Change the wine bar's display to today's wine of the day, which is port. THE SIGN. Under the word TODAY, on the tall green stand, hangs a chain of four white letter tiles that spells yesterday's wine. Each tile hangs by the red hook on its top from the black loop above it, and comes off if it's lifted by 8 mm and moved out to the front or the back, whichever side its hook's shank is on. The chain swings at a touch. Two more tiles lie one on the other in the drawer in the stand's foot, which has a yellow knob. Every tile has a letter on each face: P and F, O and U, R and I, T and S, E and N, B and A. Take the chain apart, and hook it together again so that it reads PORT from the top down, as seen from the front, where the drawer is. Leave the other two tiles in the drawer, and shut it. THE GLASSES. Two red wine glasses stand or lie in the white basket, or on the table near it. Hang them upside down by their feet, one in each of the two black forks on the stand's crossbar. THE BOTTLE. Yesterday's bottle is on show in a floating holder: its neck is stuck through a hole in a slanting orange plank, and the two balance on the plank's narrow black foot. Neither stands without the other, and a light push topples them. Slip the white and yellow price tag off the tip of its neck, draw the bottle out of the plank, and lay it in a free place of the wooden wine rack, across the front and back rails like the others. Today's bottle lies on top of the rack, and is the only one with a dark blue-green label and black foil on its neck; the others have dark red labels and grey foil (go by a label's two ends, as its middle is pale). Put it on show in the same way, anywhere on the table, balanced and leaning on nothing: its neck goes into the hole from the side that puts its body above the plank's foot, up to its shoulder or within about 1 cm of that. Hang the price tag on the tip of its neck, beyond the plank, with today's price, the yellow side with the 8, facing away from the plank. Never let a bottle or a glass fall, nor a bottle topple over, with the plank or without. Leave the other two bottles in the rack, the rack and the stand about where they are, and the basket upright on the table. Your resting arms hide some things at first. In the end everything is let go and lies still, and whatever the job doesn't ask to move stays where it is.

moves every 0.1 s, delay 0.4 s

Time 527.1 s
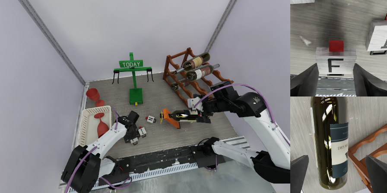C557 R571640316448582524501472596087 L483697289504600507591493541049

L489513480493499505500
L488510479493499505500
L488509479492499505500
L487509478492499505500
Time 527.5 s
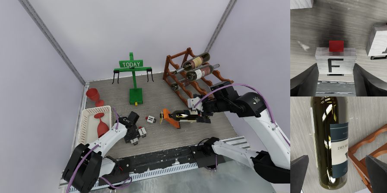C557 R571640316448582524501472596087 L483701289505600507591493542049

L487509477492499505500
L488508479492499505500
L491504485494499504500
L494501491496499503500
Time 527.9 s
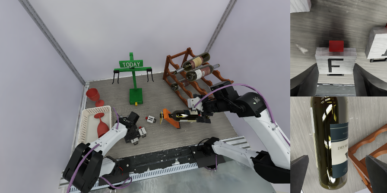C557 R571640316448582524501472596087 L483701289505600507591493542049

L495501493497499503500
L497501496
hold
hold
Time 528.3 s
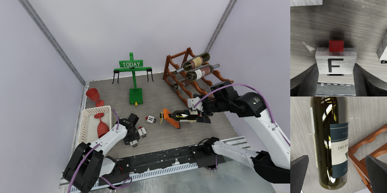C557 R571640316448582524501472596087 L481703285502600503591497542049

hold
hold
hold
hold
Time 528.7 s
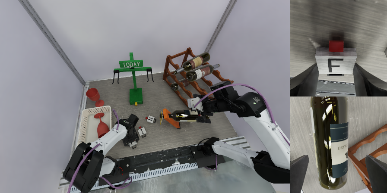C557 R571640316448582524501472596087 L480703284501600500590499543049

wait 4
L500500501500500500518
L500500501500500500518
L500500501500500500515
hold
hold
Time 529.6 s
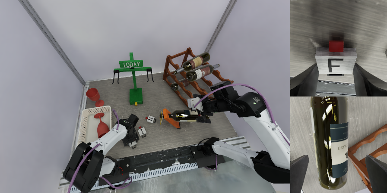C557 R571640316448582524501472596087 L480703284500600501590500544051

hold
hold
L501487500
L501475500
